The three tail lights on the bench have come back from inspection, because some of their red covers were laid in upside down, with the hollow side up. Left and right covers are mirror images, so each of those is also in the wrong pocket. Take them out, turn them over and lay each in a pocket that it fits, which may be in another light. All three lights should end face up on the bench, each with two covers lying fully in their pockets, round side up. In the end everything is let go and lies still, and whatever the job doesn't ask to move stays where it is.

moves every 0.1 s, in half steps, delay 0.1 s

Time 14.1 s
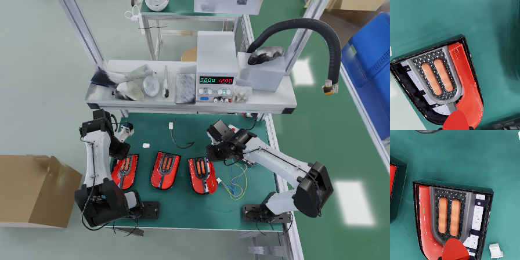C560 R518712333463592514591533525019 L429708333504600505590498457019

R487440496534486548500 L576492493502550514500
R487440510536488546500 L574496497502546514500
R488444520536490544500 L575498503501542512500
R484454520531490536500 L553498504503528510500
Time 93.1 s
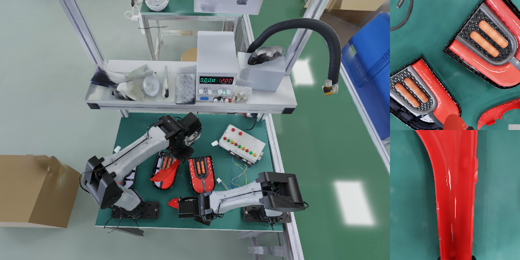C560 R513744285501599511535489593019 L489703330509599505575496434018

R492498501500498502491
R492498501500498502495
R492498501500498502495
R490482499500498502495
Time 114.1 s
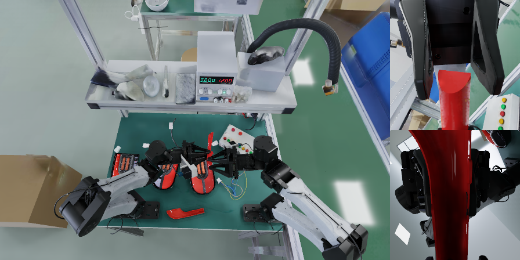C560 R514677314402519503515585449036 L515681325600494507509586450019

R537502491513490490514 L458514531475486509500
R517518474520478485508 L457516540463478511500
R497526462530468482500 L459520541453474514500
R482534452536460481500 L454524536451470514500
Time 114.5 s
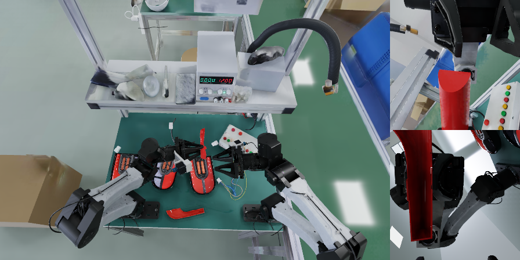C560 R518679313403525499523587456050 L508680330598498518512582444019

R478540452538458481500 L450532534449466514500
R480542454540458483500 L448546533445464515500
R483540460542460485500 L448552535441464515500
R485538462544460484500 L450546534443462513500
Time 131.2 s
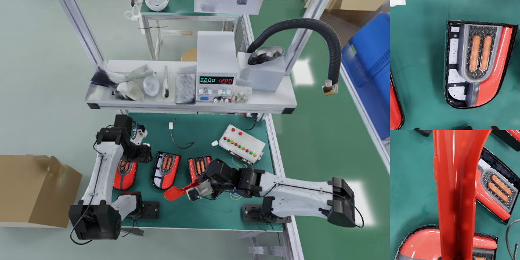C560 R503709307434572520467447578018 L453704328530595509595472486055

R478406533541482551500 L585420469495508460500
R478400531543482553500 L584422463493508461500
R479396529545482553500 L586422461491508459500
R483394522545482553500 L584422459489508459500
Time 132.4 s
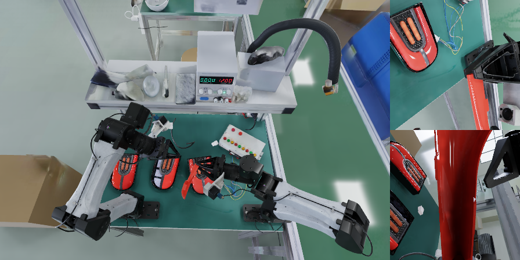C560 R503683316404509526499405530018 L485669317571570496568430478055

R516398496546490545500 L550428478492510469500
R519402494543490541500 L546430482494510468500
R521406491541492539500 L544432480494512470500
R523412491539494536500 L542436481494512470500
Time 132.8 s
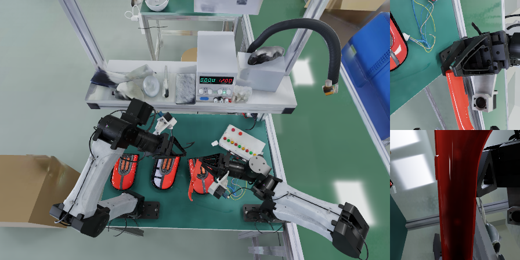C560 R505674316403489522514402513018 L491660314579561491558422478055

R523418489536494534500 L540438481495512472500
R523420491534496530500 L539446477495512474500
R523426491532496528500 L539448475495512476500
R525430491529498527500 L537462477496510480500
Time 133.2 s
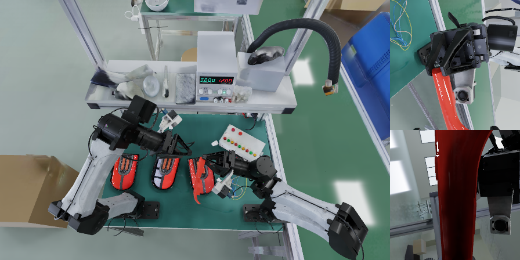C560 R507666315404475516525403501018 L496653311583553485550416479055

R525434491527498525500 L534474480496508484500
R523440491525498521500 L528486484499504488500
R521444491521498520500 L525494489499502490500
R517454494516498514500 L517498494499502492500
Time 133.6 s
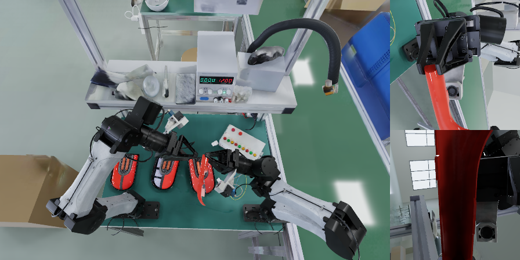C560 R509661315406468512532405492018 L500650308585550481546414480055

R515456494512500515500 L516502498
R516458496512500515500 L516506498
R514460498510500513500 L514506496
R512462501507500511500 L512504499503500496500
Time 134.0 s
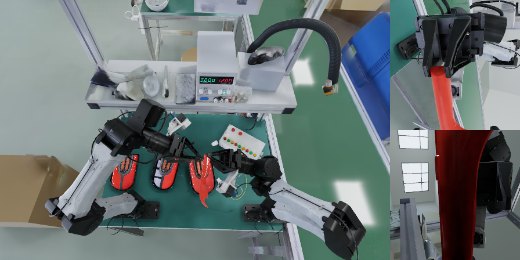C560 R511658314407463509536407487018 L502651307585548479545413482055

R512464501505502511500 L512502499
R510466501505502509500 L512506497
R510468503505502509500 L512506497503500496500
R510468503503502510500 L512504499
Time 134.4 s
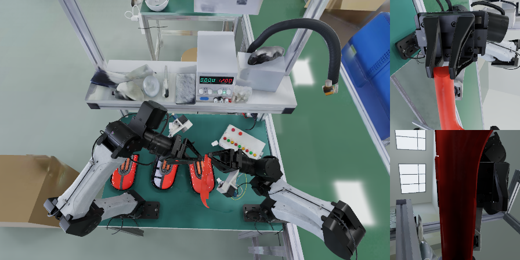C560 R511658313408463508536408486018 L503652306585548479545413483055

R508468503503502510500 L510502501
R508470503503502508500 L508500501
R509472505503502508500 L506500503
R509472505503502508500 L504502501
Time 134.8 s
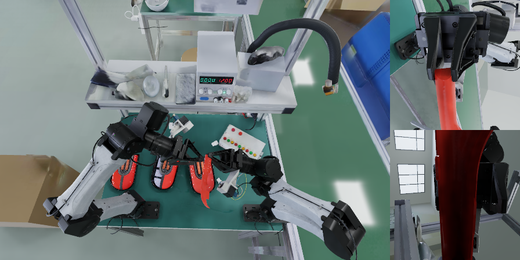C560 R511658313408462508537408486018 L504652306585548480545412484055

R509472505503502508500 L504502501503502496500
R506472503503502508500 L504502501503502496500
R507472505501502508500 L504502500503502496500
R507472505501504508500 L504502500503502496500
R507472505501504508500 L504502500505502495500
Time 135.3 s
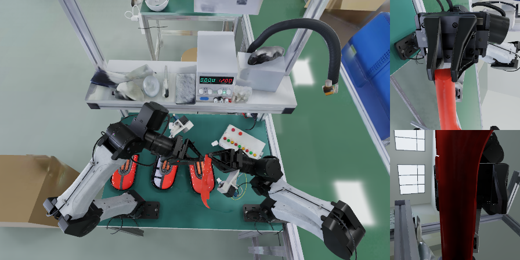C560 R511658313408462507537408486018 L504652306585548480546412484055

R509472505503504508500 L504502500505502495500
R509472505503504508500 L504500500505502495500
R509472505503504508500 L504500500505502495500
R509472505503504508500 L504500500505502495500
R508470503503504508500 L504500500505502495500
R508472503503504508500 L504500500505502495500
R507472505503504508500 L504500500505504495500
R507472505501504508500 L504500500505504495500
R507472505501504508500 L504500500505504495500
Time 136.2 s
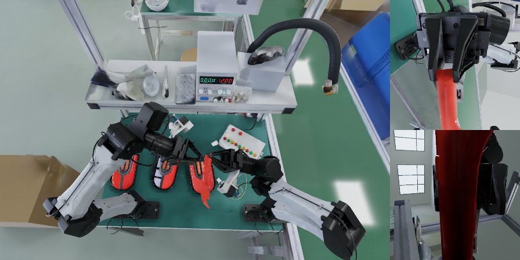C560 R511657313408462507537408486018 L504652306586548480545412484055

R507472507501504508500 L504500500505504495500
R507472507501504508500 L504500500506504497500
R507472507501504508500 L504500500506502497500
R507472507501504508500 L504500500506502497500
R507472507501504508500 L502500500506502497500
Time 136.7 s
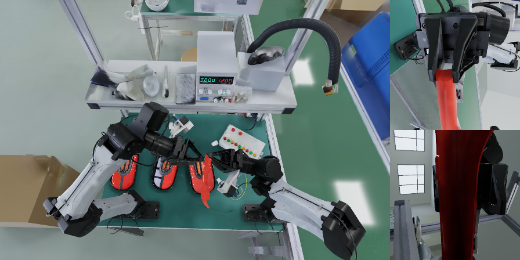C560 R511657313408462507537408486018 L504652306586548480545412484055

R507472507501504508500 L502500500503502496500
R507472507501504508500 L502500500503502496500
R507472507501504508500 L502500500503502496500
R507472505503504508500
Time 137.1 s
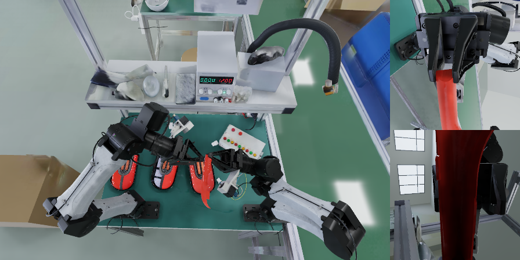C560 R511657313408462507537408486018 L504652306586548480545412484055

R507476505503504506500
R504486503
R504490503
R504492503
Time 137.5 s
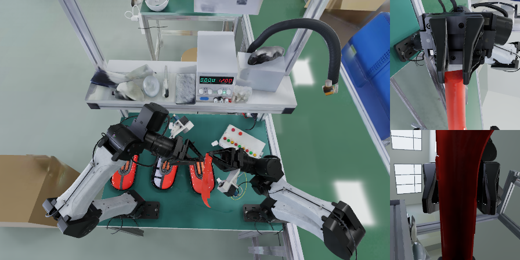C560 R511655313409460508538409485018 L504652306586547481545412483055

R504492503
R504492503
R504492501
R504492501 L505504491
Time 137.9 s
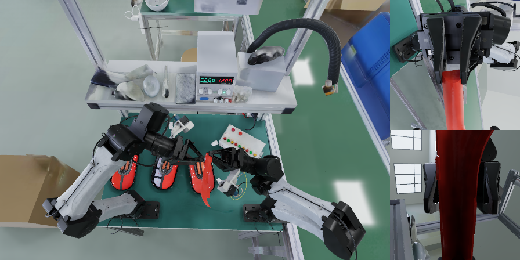C560 R511655314409460508538409485018 L504652306586547480544412482055

R504492501 L508506483498500502500
R502494502 L513508478496498502500
R502494502 L516510484494494503500
R502494502 L518512496496490502500
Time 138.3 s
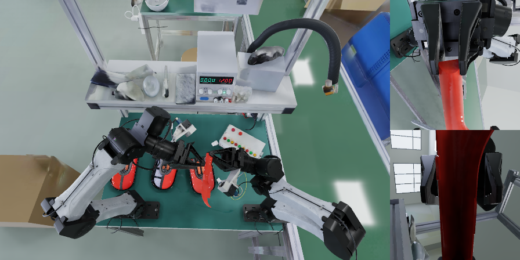C560 R512655314409460508539409485018 L506653301586546477542411482055

R502494502 L518512502497490504500
R502494502 L519508508498490502500
R502494502 L519508510500490502500
L517508510500492502500
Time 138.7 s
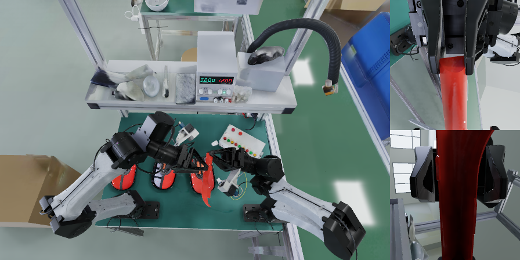C560 R512654314409459508539409484018 L508655300586546477543411484055

L515506508500492502500
L513504508500492502500
L513506508500492502500
L509506509500494502495
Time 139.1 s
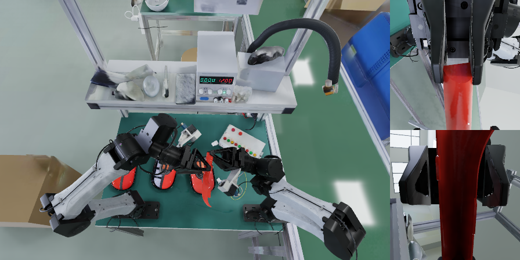C560 R512654314409459508539409484018 L510655300586546478543411484055

L507504509500494502495
L503502510500494502490
L503502510500494502490
L503502508500494504490
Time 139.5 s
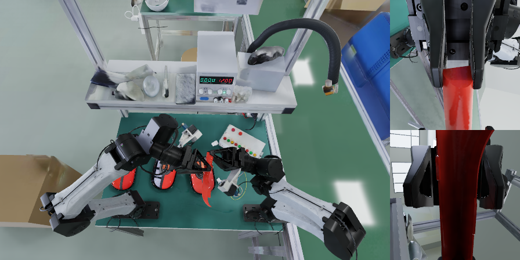C560 R512654314409459508539409484018 L510655300586546478543411484043

L503504508500494504494
L503502508500494502500
L503502508
L503502508
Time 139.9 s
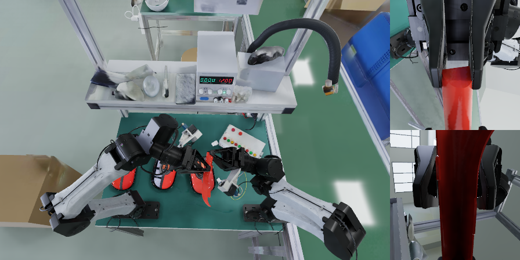C560 R512654314409459508539409484018 L510656300586546478543411484037

L503502508
L503502506500496502495
L503502506500496502495
L503502506500496502490
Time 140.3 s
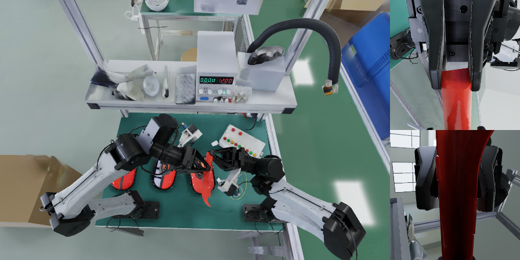C560 R512654314409459508539409484018 L511656300586546479543411484033

L501502506500496502490
L500502504500496502490
L502502504500496502490
L500502504500496502490
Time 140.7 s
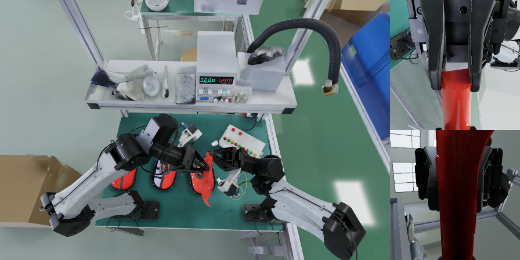C560 R512654314409460509539409485018 L511655300586546479543411484020

L500504504500498504490
L500504504500498504495
L500504504499498504495
R500500500500500502519 L500504504499498504495
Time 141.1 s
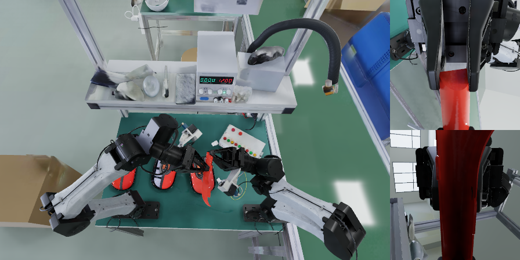C560 R512654314409459509539409485018 L511655300586546479543411484019

R500500500500500502519 L500504504500498504505
R500500498500500500512 L500504504
L500504504
L500504504
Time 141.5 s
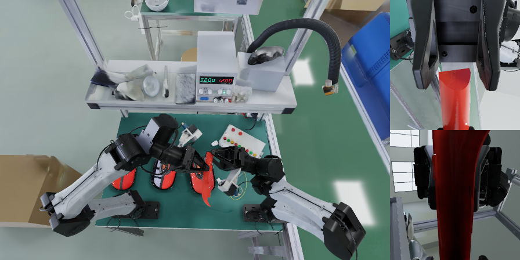C560 R512654314409459509540410484036 L511655300586546479543411484019

R498504498 L500504504
R506508499 L489498507
R514510500 L475490511
R520514500500498500500 L465512523503494512500
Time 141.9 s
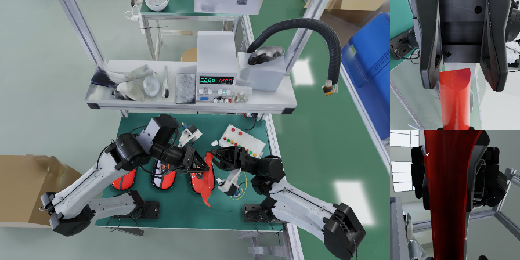C560 R513653314410458510540410484036 L510656301586547480545412484019

R522518495 L456536532506492519500
R519522490500494500500 L457556529505492524500
R516522486500492498509 L459570529508494529500
R516522484500492498509 L457582527508496533500
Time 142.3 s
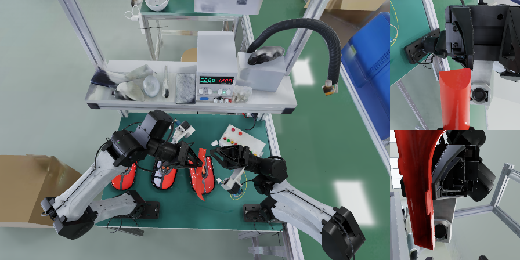C560 R516654315410458511541410484040 L504660306583554486552416483019

R516522484500494498505 L455592530507494537500
R510522485500494498500 L465570523506496530500
R508522487500494496500 L461568523506496530500
R507522491500494496500 L455568528508496529500
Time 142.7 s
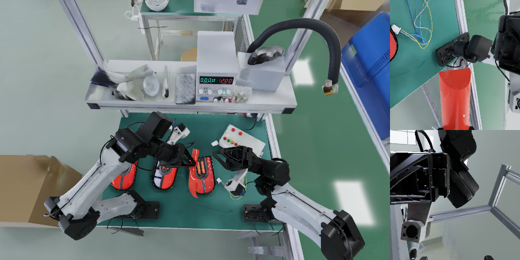C560 R518654314410457510541410484044 L499671310574566490564425481019

R509526491500496496500 L446582535508492535500
R507524489500494496500 L459562525505496528500
R505524489500494496500 L457560526506496530500
R505522491500496496500 L453562530508496529500
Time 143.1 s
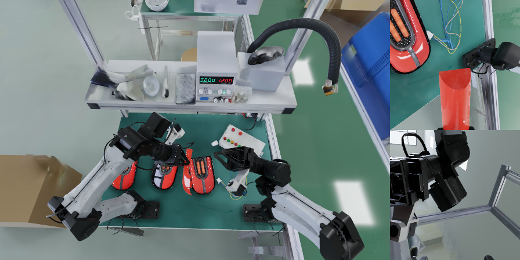C560 R520655314410457510541410483044 L493680315565576495574435480019

R507522491500496496500 L444576535506494535500
R505524491498496496500 L438582536505494538500
R505522491498496496500 L436580536505496538500
R503524492497496494500 L439572532504496536500
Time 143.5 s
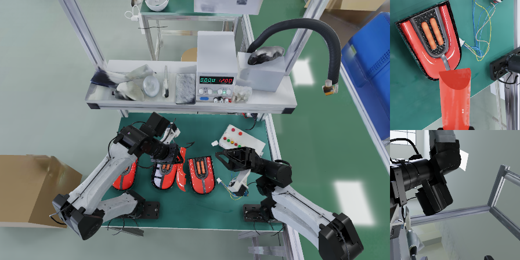C560 R521655314410457510541410483044 L486691321553585500583448481019

R501522492497496494500 L439570530506498535500
R499522494497496494500 L437570532506498535500
R498526496495496495500 L445560529506498532500
R496526499495496495500 L444558533506496532500
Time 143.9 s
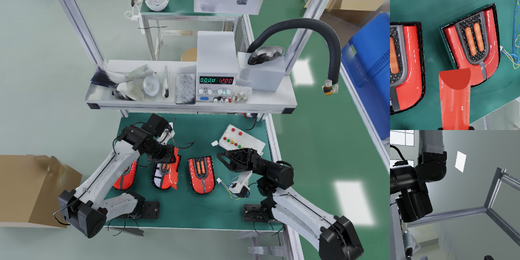C560 R522654313411456509542411481044 L478701325538592503591463481019

R496528499495496495500 L440560536506498533500
R496526499495496495500 L449546528505498528500
R498526498495496495500 L447544529505498528500
R498524498495496495500 L445542529508498529500
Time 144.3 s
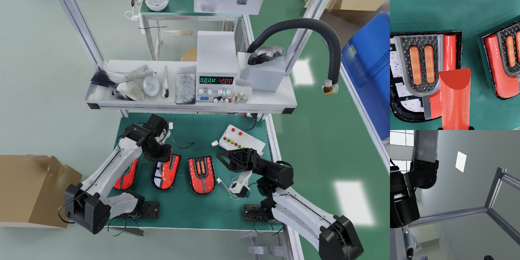C560 R522654313411456509542411482044 L472707329528596506595474481019

R498524498495496495500 L439550532506496532500
R496524499495496495500 L437552530504496532500
R496524499497496494500 L441550525504496530500
R496524499497498494500 L448544521503498526500
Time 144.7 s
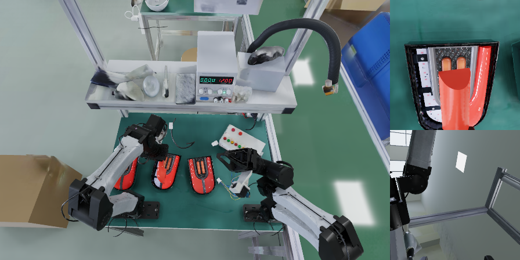C560 R522654313411456508542411482044 L465714334515598509597487481019

R498524498497498494500 L461532513502498520500
R498524498497498494500 L471532508500498514500
R498524498497498494500 L478532503499498510500
R498524498497498494500 L482534498497498508500
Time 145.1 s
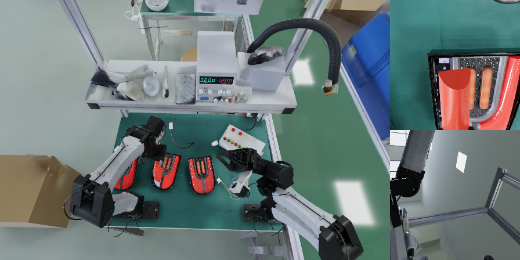C560 R522655313411456508542411482044 L461719336508599512598495481019

R498524498497498494500 L484524498497498506500
R498524498497498494500 L486520498499498506500
R498520498 L486520498499496504500
R498512498 L487524494497496504500
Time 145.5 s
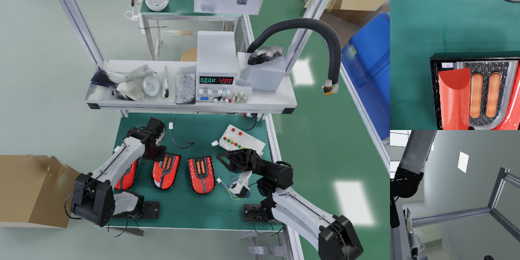C560 R521656313410458508541410483044 L460722337507599512598495480019

R498506498 L487520494497496504500
L487518496497498504500
L487518494497498504500
L487516494495498505500
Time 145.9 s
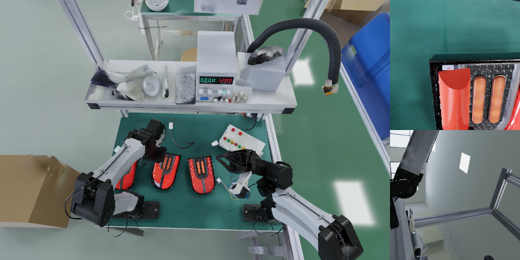C560 R521657313410458508540410484044 L460724337507599513598495480019

L487514492495496505500
L489510493495496505500
L487508492495496505500
L487508492495496505500
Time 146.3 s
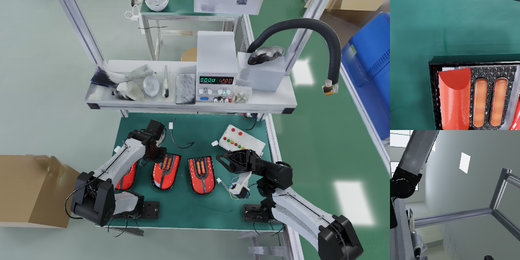C560 R521657313409458508540410483044 L460725337507599513598495480019

L487508492495496505500
L487508492495496505500
L487508492495496505500
L487508492495496505500
L489508491495496505500
L493506491495498505500
L495504493
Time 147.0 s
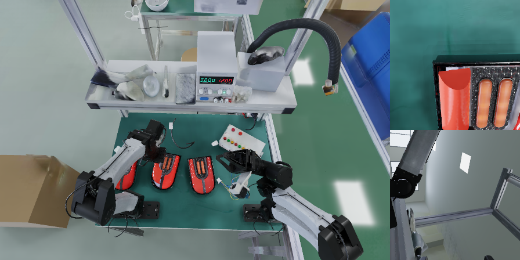C560 R521658313409459508540410483044 L459726337506599512598496481019

L495502493
L497500494
L497500494
L497500494
L497500494
L497500494
L497500494
hold
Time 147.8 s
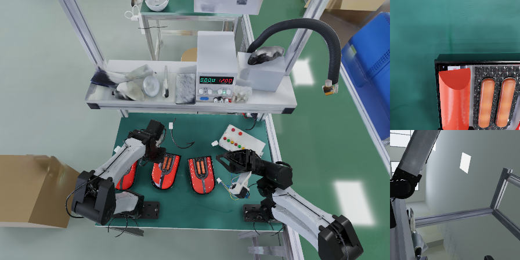C560 R521658313409459508540410483044 L459726336505599511598497481019

hold
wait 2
L500504496
L499510494
L497512494
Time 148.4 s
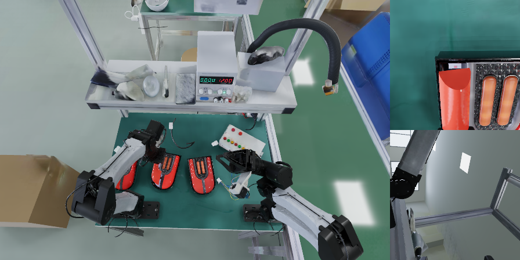C560 R521658313409459508540410483044 L458727335504599510598497481019

L500512498
L500508502506498497500
L503506506506498497500
L503504508506498497500
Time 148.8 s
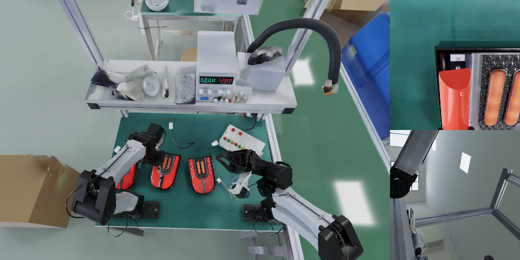C560 R521658313409459508540410483044 L457729333504600507598498482019

L505502511508498497500
L505504507506498497500
L505504505506498497500
L507502505506500497500
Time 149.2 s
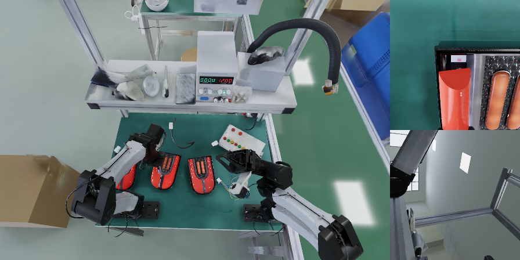C560 R521658313409459508540410483044 L458731333504600508598498482019

L507500505506500497500
L507498505506500497500
L505496507506500497500
L505496507506500497500
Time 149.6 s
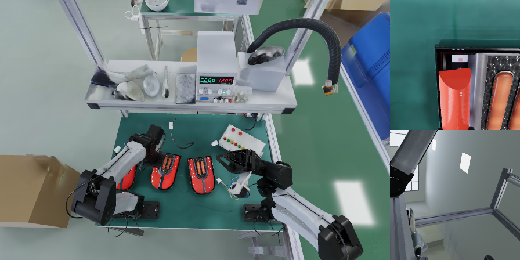C560 R521658313409459508540410483044 L457731333504600508599498483019

L505496507506500497500
L507496507506500497500
L507496507506500497500
L505496507
L505496507506500497500
L505496507506500497500
L507496507506500497500
L507496507
L505496507
L505496507
L505496507
L505496507
L505496507
L505496507
L505498505
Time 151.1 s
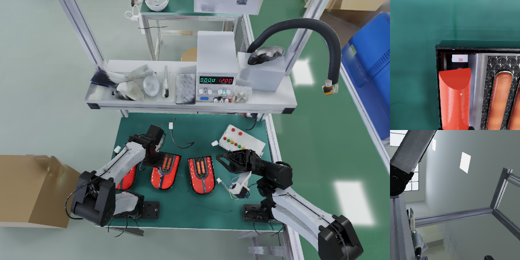C560 R521658313409459508540410483044 L457731333504599509599497483019

L505498505
L505498505
L505498505
L505500505
L505500505
L505500505
L505498505
L507500505
L507498507
L509498507
L509498509
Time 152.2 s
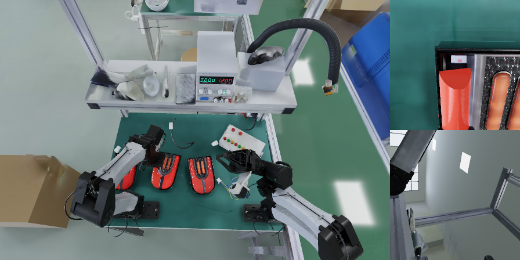C560 R521658313409459508540410483044 L458731333504599510599498483019

L509498509
L507498509
L507498509
L507498509
L507498509
L507498509
L507498509
L507498507
